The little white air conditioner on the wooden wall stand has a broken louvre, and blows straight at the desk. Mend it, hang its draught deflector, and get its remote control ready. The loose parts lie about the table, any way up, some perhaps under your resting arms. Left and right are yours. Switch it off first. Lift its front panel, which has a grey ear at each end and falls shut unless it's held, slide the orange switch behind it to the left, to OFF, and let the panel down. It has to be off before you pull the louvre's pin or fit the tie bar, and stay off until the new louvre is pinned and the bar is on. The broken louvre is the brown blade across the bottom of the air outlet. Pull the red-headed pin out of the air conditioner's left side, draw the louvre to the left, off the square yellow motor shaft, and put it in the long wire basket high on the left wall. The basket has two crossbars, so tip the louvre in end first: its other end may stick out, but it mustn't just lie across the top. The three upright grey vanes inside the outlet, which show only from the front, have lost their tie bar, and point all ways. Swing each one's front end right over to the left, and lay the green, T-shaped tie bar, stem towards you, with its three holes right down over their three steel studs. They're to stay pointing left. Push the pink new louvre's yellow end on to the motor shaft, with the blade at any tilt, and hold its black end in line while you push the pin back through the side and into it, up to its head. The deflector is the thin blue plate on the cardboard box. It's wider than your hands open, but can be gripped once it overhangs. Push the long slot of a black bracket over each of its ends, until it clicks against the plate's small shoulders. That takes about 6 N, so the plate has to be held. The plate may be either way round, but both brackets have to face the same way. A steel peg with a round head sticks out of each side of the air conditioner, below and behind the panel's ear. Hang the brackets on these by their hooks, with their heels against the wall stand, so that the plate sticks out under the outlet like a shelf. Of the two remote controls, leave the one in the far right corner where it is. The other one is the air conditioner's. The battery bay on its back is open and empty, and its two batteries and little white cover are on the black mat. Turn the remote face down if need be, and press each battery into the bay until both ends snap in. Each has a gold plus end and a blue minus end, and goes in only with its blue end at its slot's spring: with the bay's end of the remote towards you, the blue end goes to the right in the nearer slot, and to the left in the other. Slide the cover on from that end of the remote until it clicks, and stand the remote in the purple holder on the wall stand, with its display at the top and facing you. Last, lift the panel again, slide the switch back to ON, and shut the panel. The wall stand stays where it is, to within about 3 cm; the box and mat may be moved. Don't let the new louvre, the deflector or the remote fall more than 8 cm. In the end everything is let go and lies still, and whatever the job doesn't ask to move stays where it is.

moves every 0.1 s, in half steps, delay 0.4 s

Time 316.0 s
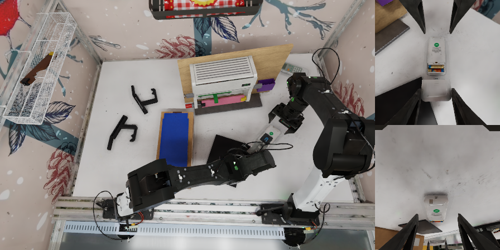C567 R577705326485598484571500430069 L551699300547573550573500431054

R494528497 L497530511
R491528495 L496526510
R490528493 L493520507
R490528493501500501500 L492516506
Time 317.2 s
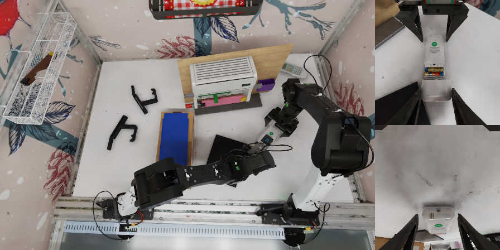C567 R576712326486598485571500430069 L553704301549571550572500431054

R500510497 L499502504
R498510496 L499500504
R497510497 L499500504
R498510496 L499500504
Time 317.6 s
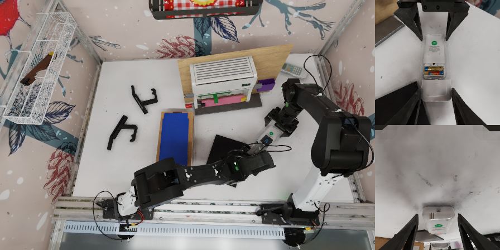C567 R576712326486598486571500430069 L552705301549572550572500430054

R498510496 L497500503
R498510496 L497500503
R498510496 L497500503
R498510496 L497500506
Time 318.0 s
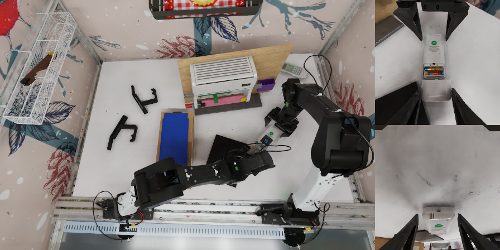C567 R576712326486598486571500430069 L553705301549571550572499430054

R498508496 L496500504
R498506496 L497500503
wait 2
R499502499500498500493
R499502499500498500493
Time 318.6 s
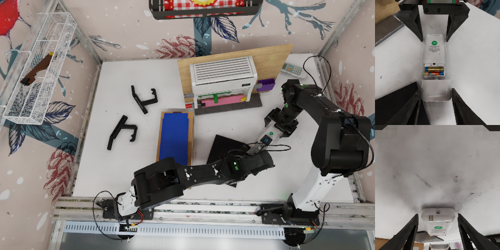C567 R576713326486598486571500430069 L552705301549571550572499430054

R499502499500498500486
R499500499500498500486
R499500499500498500486
R499500499500498500486
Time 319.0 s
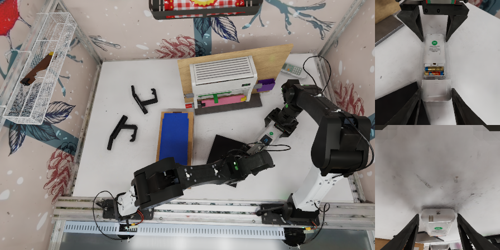C567 R576713326486598486571500430063 L552705301549571550572499430054

R499500499500498500493
R499500499500498500493
R499500499500498500493
hold
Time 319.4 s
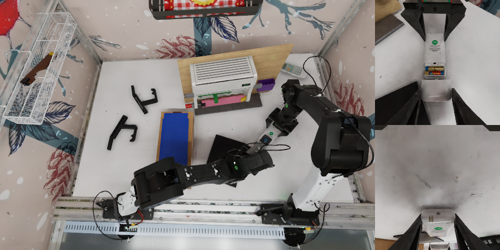C567 R576713326486598486571500430054 L552705302549572549572499430054

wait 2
L506498506
L510498512
L515502517
L517504519500500497500
L519506512
L517512511
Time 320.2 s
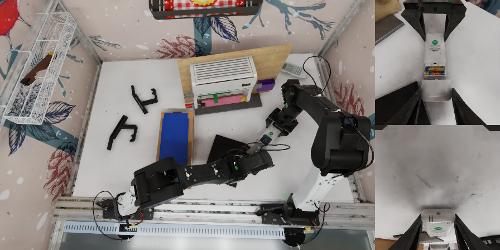C567 R576713326486598486571500430054 L552705302549572549572498431054

L520512511
L520508511
L514508508501500501500
L509508503
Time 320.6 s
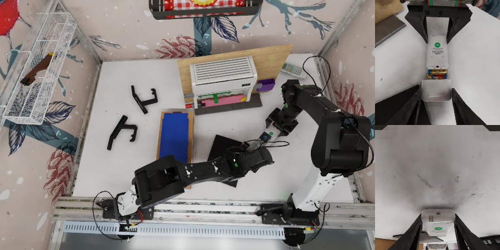C567 R575713326486598486572500430054 L552706304549572549573497431054

L510508501
L507508501
L507508501
L507508501
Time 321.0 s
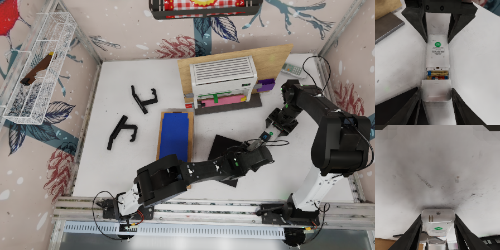C567 R575713326486598486572500430054 L553707305549572549573497432054

L508508500
L507508501
L507506501
L510500501
L510500501
L509500503
L509500503
L509500503
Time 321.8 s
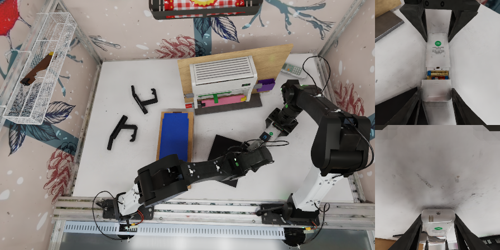C567 R575713326486598486572500430054 L553708305549572549573497432054

L510500501
L510500501
L507500501
L506498500
L506498500
L506498500
L506498500
L506498500
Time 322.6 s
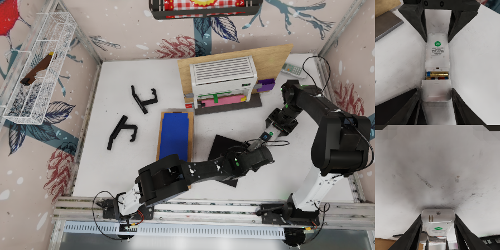C567 R575713326486598486572500430054 L554708305549572549573497432054

L504498501
hold
hold
hold
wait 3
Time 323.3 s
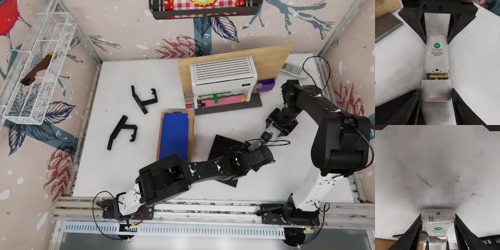C567 R575713326486598486572500430054 L554708305549572549573497431054

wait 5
L501504496
L501506493500500503500
L501506496
L500504500
hold
hold
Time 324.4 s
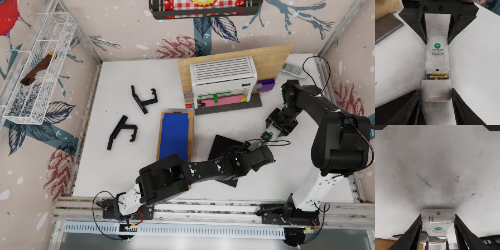C567 R575713326486598486572500430054 L554708306549572550573498432054

L497502497
L497502497
hold
hold
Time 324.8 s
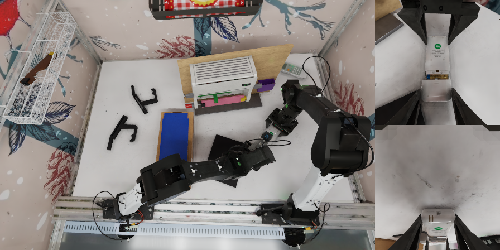C567 R575713326486598486572500430054 L555708306548572550573499432054

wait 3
L501502496
L504502493500502500500
L503502494
L503502497
L503502497
L503502497
L503502497
hold
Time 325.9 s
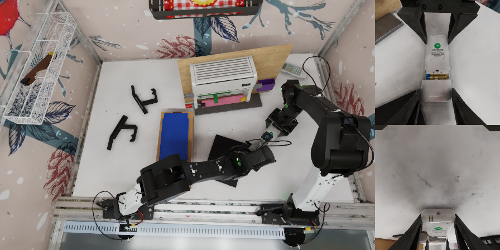C567 R575713326486598486572500430054 L555708305548572550573499431054

L503502497
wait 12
L499506499
L497508497
L497512497
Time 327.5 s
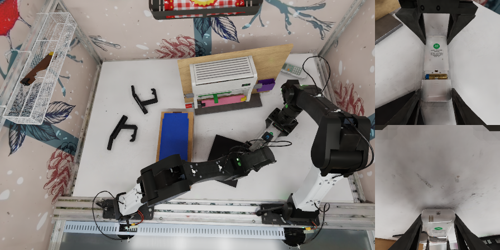C567 R575713326486598486572500430054 L555708305549571550573499431054

L497514497
L496518499
L496518499
L497516500
L499518501
L502516504
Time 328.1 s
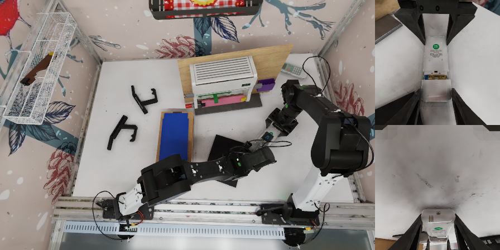C567 R575713326486598486572500430054 L555709306549571551573499431054

L506514506
L509506511
L513504512
R497500494497502500490 L516500515
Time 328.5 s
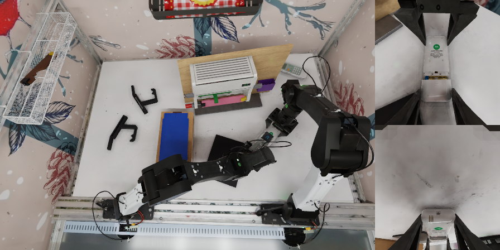C567 R575713326486598486572500430054 L555710306549571551573499432054

R494502489494502503490 L517494517499502499500
R491502486493502504490 L515490517498502496500
R488502480490502504490 L517486519500500494500
R487502476489502506490 L522482523500500492500
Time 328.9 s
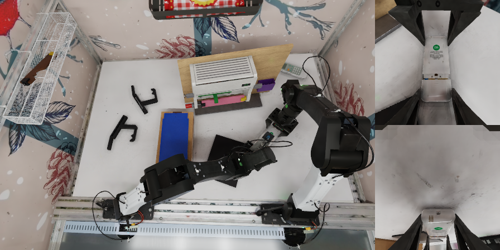C567 R576713325486598486572500431054 L557710307549570552573500432054

R482502472486502506490 L525478529501500490500
R481502468485502507490 L528474532502500486500
R479502464483502509490 L532470536504498484500
R479502464483502509490 L531470535504498484500
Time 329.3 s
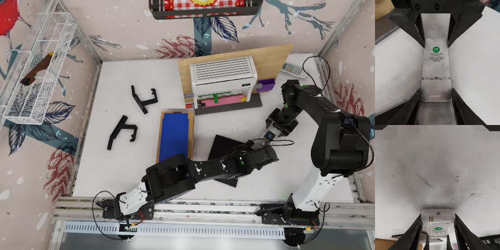C567 R576713325486598486572500431054 L558710308548571551573500432054

R479502464483502509490 L531470535505498483500
R476502464483500509490 L528472535505498483500
R475502462483500509490 L528472532505498483500
R479502469486502506490 L522478526505500486500
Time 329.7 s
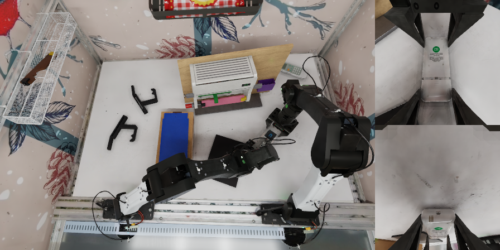C567 R576713326486598486572500431054 L558710308547572551573500432054

R484502476489502506490 L519482521504500487500
R485502481490502504490 L516486518503500489500
R488502486493502504490 L513490512501500490500
R491502489494502503490 L510494510501502493500
R493500493496502502490 L507498507500502494500
R494500497499502501490 L506502503
R496500499 L504502501498502496500
R496500499 L504502501
R496500499 L504502501
R496502499 L503502503
R496502499 L503502503
R496500499 L504502501
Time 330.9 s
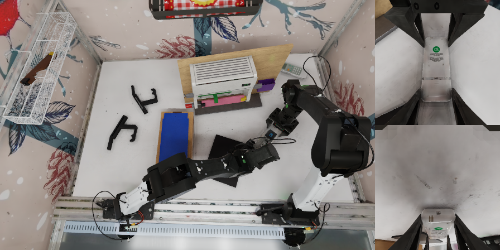C567 R576713326487598486572500431054 L558710308547572550573500432054

R496502499 L504502501
R496502499 L504502501
R494500500 L504502501
R496502499 L504502501
R496502499 L504502501
R494500500 L504502501
R496502499
R494500500
R490502490494502503490 L507494510500500494500
R485502483492502506490 L513488518503500491500
R481502476489502506490 L516482524503498489500
R478502468486502509490 L521476528505498486500
R476502464483500509490 L522472529505496486500
R472502457479500510490 L526466536508494483500
R469502451478500512490 L531460540508494480500
